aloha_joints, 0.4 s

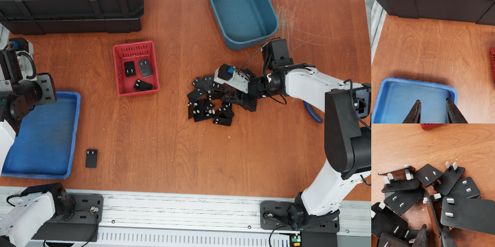R joints 13 110 57 -22 -43 -59, 320 -109 18, 2 71 -71, 98 -15 -13, 18. L joints 10 65 43 -33 0 0, 294 351 131, 56 10 -82, 17 -99 0, 30. Camera 8 4 855, 26 -1 -96, 4 -100 2
[0.179, 1.131, 0.748, -0.571, 0.007, 0.004, 0.32, 0.233, 1.927, 0.992, -0.377, -0.745, -1.034, 0.19]

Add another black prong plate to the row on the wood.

[0.179, 1.131, 0.748, -0.571, 0.007, 0.004, 0.32, 0.239, 1.934, 0.985, -0.347, -0.740, -1.020, 0.19]
